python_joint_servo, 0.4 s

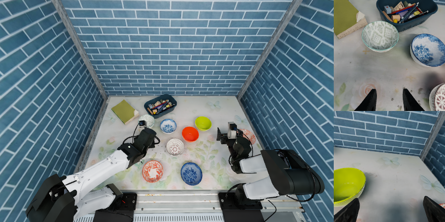R joints 1 89 9 69 4 -9, 356 -313 119, 98 -6 -19, -3 -98 17, 93. L joints -38 70 38 -17 -26 -34, 296 166 133, 74 -3 -67, 6 -99 10, 39. Camera -55 63 796, 63 -1 -77, -1 -100 1
right.servo_j([0.011, 1.548, 0.162, 1.204, 0.067, -0.153])
right.gripper.move(0.093)
left.servo_j([-0.657, 1.219, 0.666, -0.291, -0.451, -0.595])
left.gripper.move(0.039)

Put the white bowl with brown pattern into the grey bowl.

left.servo_j([-0.812, 1.377, 0.909, -0.610, -0.356, -0.813])
left.gripper.move(0.038)
